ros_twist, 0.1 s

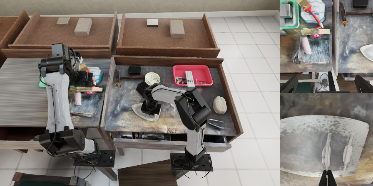R 256 -39 34, 1 0 -100, -25 -97 0, 4. L 273 299 306, 43 0 -90, 0 -100 0, 95. Camera -194 4 917, 56 2 -83, 4 -100 0

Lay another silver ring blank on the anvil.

right_twist: {linear: {x: -0.007, y: -0.005, z: -0.011}, angular: {x: 0.00, y: 0.00, z: 0.00}}
right_gripper: {position: 0.000}
left_twist: {linear: {x: 0.000, y: 0.000, z: 0.000}, angular: {x: 0.00, y: 0.00, z: 0.00}}
left_gripper: {position: 0.095}
